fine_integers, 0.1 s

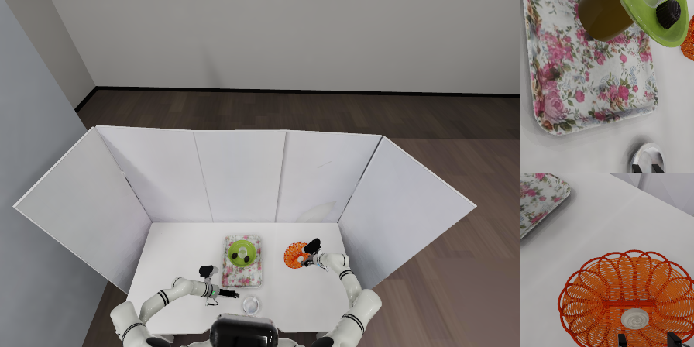R 467 -319 77, 37 22 -90, 59 -81 4, 46. L 286 54 72, 8 -64 -76, -13 -77 63, 14. Camera -51 -27 1339, 67 -2 -74, 0 -100 3
46683,-31888,7682,-28194,-9372,-6642,4612,28551,5439,7213,24429,-1257,1569,1392

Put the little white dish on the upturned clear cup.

46686,-31893,7684,-28187,-9366,-6648,4652,27187,4987,6379,24068,-334,1362,1288
